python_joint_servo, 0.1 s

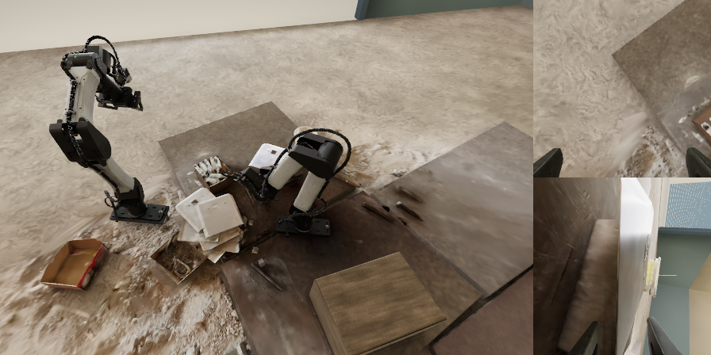R joints 69 80 15 7 67 -36, 219 -184 72, 93 -14 -33, 33 -1 94, 37. L joints 14 77 98 -85 5 11, 268 370 310, 45 2 -89, 3 -100 0, 94. Camera -529 -233 887, 65 6 -75, 10 -99 0
right.servo_j([1.201, 1.388, 0.261, 0.115, 1.173, -0.630])
right.gripper.move(0.037)
left.servo_j([0.237, 1.339, 1.703, -1.480, 0.087, 0.188])
left.gripper.move(0.094)

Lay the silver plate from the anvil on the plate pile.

right.servo_j([1.170, 1.425, 0.258, 0.212, 1.129, -0.675])
right.gripper.move(0.038)
